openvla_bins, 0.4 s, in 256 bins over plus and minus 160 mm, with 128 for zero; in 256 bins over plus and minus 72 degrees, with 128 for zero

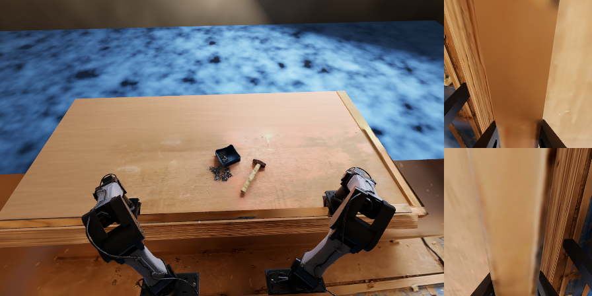R 466 275 875, -1 66 76, 4 76 -65, 39. L -373 305 866, 5 66 75, -3 -75 66, 39. Camera 888, -1 -62 -78

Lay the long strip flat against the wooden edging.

126 98 142 128 128 128 73 126 96 140 129 128 128 71
